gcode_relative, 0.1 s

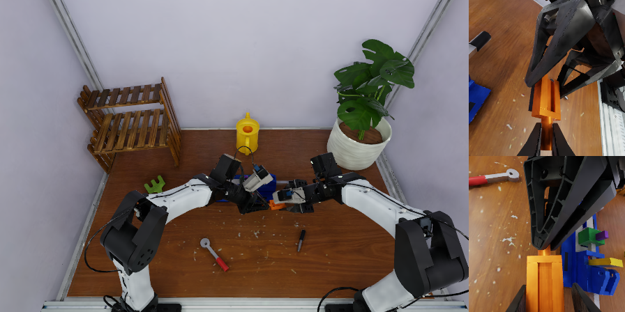R 306 -98 125, 12 73 -67, 93 15 33, 44. L 294 -44 128, -7 -85 -53, -87 -21 45, 12. Camera -108 43 882, 63 1 -78, 0 -100 -1

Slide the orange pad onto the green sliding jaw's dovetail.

T1 G91 G1 X0.0 Y0.0 Z-0.3
T2 G91 G1 X-0.6 Y-0.3 Z0.1 A-0.1 B-0.2 C-0.1 S0.0
